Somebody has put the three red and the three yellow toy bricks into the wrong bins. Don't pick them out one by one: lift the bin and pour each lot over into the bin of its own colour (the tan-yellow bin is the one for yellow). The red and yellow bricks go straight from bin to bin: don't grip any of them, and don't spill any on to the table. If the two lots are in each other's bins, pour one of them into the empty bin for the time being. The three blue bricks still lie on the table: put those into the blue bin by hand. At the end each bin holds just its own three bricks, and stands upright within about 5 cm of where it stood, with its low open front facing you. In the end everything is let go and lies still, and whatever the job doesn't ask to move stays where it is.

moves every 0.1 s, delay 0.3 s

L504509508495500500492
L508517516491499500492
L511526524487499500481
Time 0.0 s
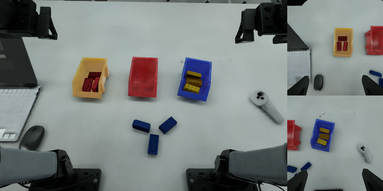C555 R570566337503588547600498497092 L434564339502586550600500497092

L511527526487498500484
L510522523489497501493
L512522522490497501484
L513523522490497502484
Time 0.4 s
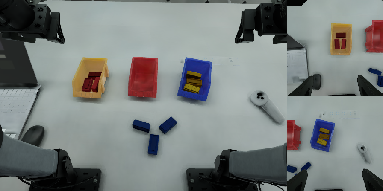C555 R570566337503588547600498497092 L437574346503593537600498495071

L514525521489498502493
L516528520489498503487
L517529519490498504487
L517529518490498505494
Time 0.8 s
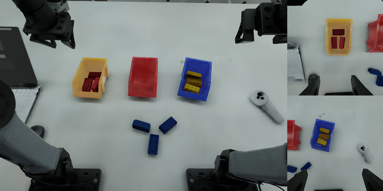C555 R570566337503588547600498497092 L442584352502597522600499495055

L517529516490498505494
L517531514491498506495
L516530513491498505500
L515527510492498505500
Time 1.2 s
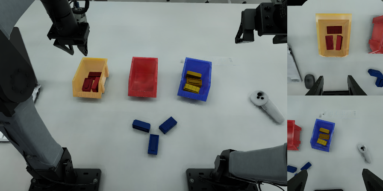C555 R570566337503588547600498497092 L449596358498600508600502494040

L512522510494498505500
L510517507496498505500
L509513507498499504500
L507510506498499503500
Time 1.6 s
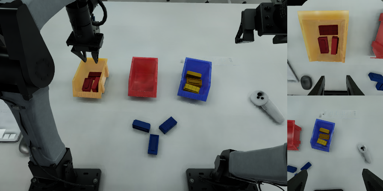C555 R570566337503588547600498497092 L454607360494600496600506493038

L506509506499499503500
L505508506499499503500
L505507505499499503500
L505506506
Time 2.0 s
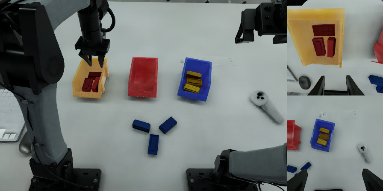C555 R570566337503588547600498497092 L457612361491599492599509492038

L504506505499499502500
L504506505499499502500
L503504504
L502502504
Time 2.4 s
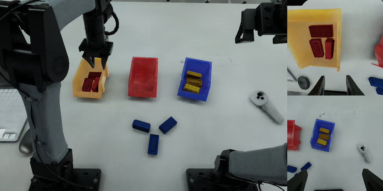C555 R570566337503588547600498497092 L458614361489599490599510492038

L501499503
L501499504
L501499503
L501499504
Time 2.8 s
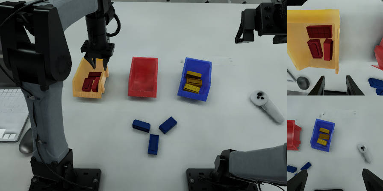C555 R570566337503588547600498497092 L459615361489599488599510492038

L501500503
hold
hold
hold
hold
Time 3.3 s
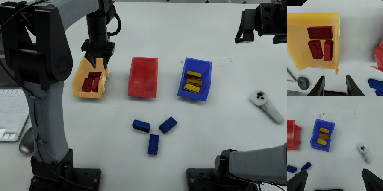C555 R570566337503588547600498497092 L459615362488599489599511492038

L497511500496499499500
L495522500492497498500
L494532500489497498500
L493535500488497497500
L493529501489497497500
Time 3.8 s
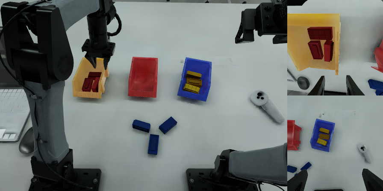C555 R570566337503588547600498497092 L459618363487598486599512492038

L495524502491499497500
L498514502495500496462
L499506501498500496462
L499499501499500497488
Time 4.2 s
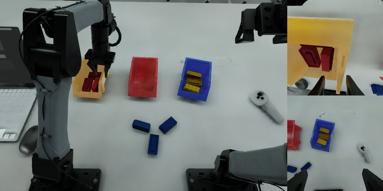C555 R570566337503588547600498497092 L457629363487595473599512494038

L499499501500500497495
L499499500500500497495
L498499500500500497495
L507484501505501498495
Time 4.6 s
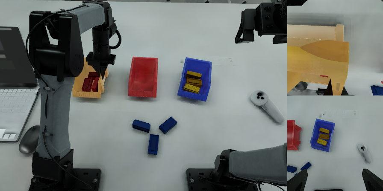C555 R570566337503588547600498497092 L457631363488595471599511494007

L516468502510502498495
L521450504516502499495
L524433507523501500495
L530423512528500500495
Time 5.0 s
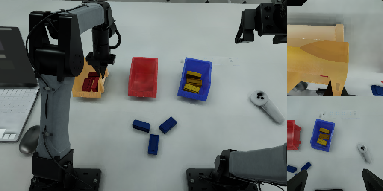C555 R570566337503588547600498497092 L457630363488595471599510494007

L533422516530499500495
L539433522529498499495
L543444525528497499495
L540456524525496499495
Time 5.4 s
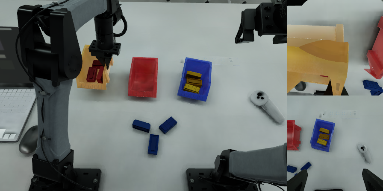C555 R570566337503588547600498497092 L467613367491599494599509492007

L537464522523495499495
L529473520520495500495
L530480520519495500495
L532484521519495500495
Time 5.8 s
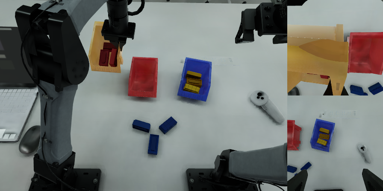C555 R570566337503588547600498497092 L482599374494598519600507493007

L532486519518495501495
L533493518517495501495
L535498519518495502495
L528500516515495502495
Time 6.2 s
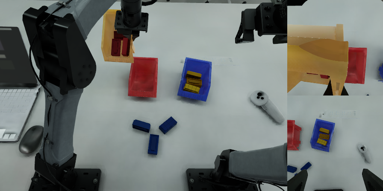C555 R570566337503588547600498497092 L493594380496593536600506496007

L523503513514495503495
L519504514514495502495
L516503512513495502495
L513502507511495503495
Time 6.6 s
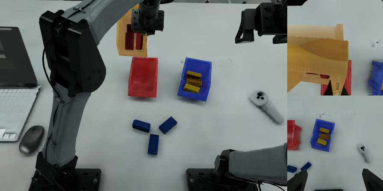C555 R570566337503588547600498497092 L505593385498586551600504497007

L507501504508496503495
L506503504507496503495
L505503504507496502495
L506503504507496502495
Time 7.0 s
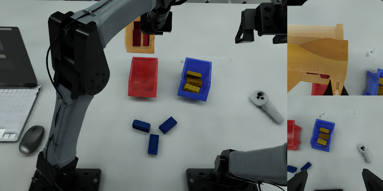C555 R570566337503588547600498497092 L511593389497579561600504499007

L507504502506497502495
L507502503507497502495
L507503503507497502495
L505504502506497502495
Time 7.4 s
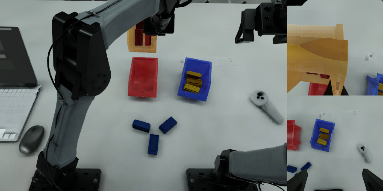C555 R570566337503588547600498497092 L512594391497576565600504501007

L503502500504497502495
L501501499503497502495
L501500499503498502495
L501500498502498501495
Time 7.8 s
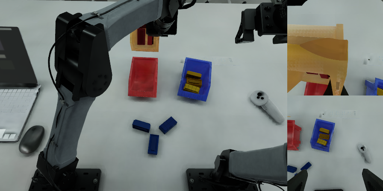C555 R570566337503588547600498497092 L514595392497573568600504501007

L501500498502498501495
L501500498502498501495
L501500499502498501495
L501498499
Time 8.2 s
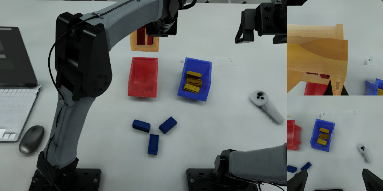C555 R570566337503588547600498497092 L514595392496573568600504502007

L500498500
hold
hold
hold
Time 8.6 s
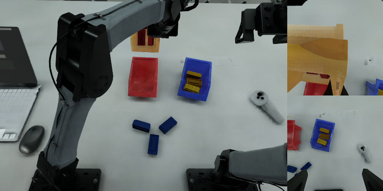C555 R570566337503588547600498497092 L515595392494572569600505503007

hold
L499494497505501500495
L499489495510502500495
L496489487514502501495
L496479484520502500495
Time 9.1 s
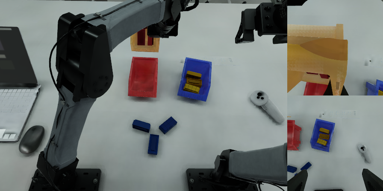C555 R570566337503588547600498497092 L515596393494570571600504504007

L494475481524501500495
L491479480525500501495
L489487480522499503495
L489492481520499505495
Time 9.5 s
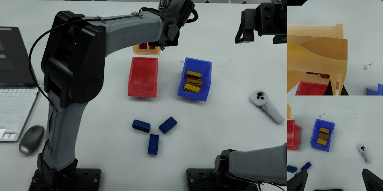C555 R570566337503588547600498497092 L517599390498555583600499503007

L490496483518499506495
L492499484516499506495
L493500485516499507495
L494502486516499506495
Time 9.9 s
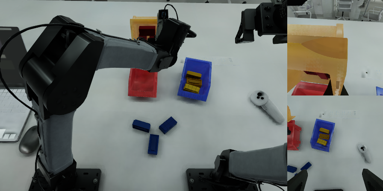C555 R570566337503588547600498497092 L516601384498532595600495504007

L495509484516499508495
L497520483515499510495
L498528482515500513495
L500527482515500514495
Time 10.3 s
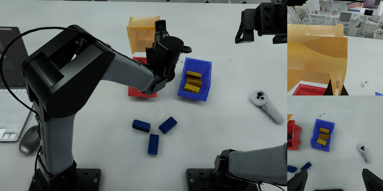C555 R570566337503588547600498497092 L514596380496506600599487505007

L502522489507500515495
L505517496500501516495
L506505500499502511495
L506501501500503507495
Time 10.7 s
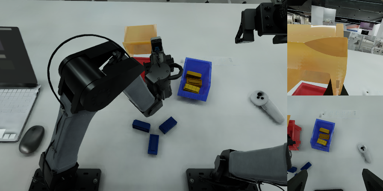C555 R570566337503588547600498497092 L512603373493487599599487506007

L505487502499503504495
L504473504498503501495
L494467505493503499495
L484458506491504495495
